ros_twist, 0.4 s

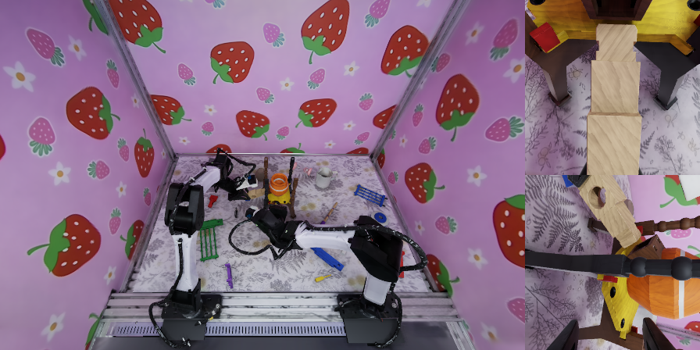R 329 10 122, 88 1 -48, 47 -23 85, 49. L 425 128 73, 2 -65 -76, -100 -3 0, 22. Camera -124 55 882, 64 0 -77, 0 -100 -1

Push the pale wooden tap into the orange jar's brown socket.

right_twist: {linear: {x: 0.000, y: 0.000, z: 0.000}, angular: {x: 0.00, y: 0.00, z: 0.00}}
right_gripper: {position: 0.050}
left_twist: {linear: {x: 0.003, y: -0.001, z: 0.001}, angular: {x: 0.00, y: -0.01, z: 0.00}}
left_gripper: {position: 0.000}
